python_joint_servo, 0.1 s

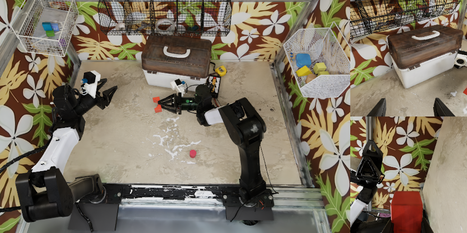R joints 27 122 60 63 -63 80, 350 53 158, -3 100 0, 17 0 -99, 29. L joints 9 66 39 18 43 12, 368 247 267, 82 -56 -15, -57 -81 -9, 50. Camera -134 -34 925, 48 3 -87, 2 -100 -2
right.servo_j([0.473, 2.125, 1.045, 1.096, -1.094, 1.402])
right.gripper.move(0.029)
left.servo_j([0.157, 1.160, 0.679, 0.306, 0.744, 0.212])
left.gripper.move(0.050)

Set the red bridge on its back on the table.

right.servo_j([0.476, 2.129, 1.052, 1.194, -1.119, 1.431])
right.gripper.move(0.000)
left.servo_j([0.119, 1.298, 0.583, 0.606, 0.941, 0.228])
left.gripper.move(0.051)
